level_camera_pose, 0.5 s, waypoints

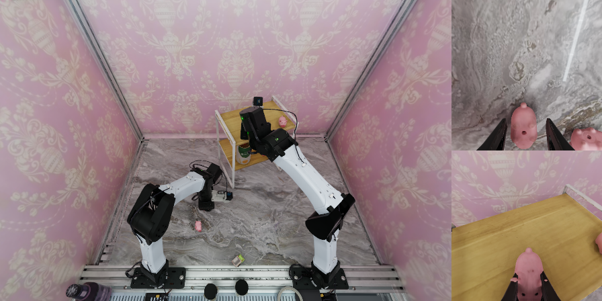R 103 528 562, 4 45 89, 100 1 -5, 22. L -89 872 383, 4 100 -2, 7 -2 -100, 43. Camera 906, -1 77 63, 100 1 0
R526632391504545589600501495022 L478718346504600498507498400043

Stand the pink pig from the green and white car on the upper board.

R526636399503548588600499497000 L478722347504600500509500400044
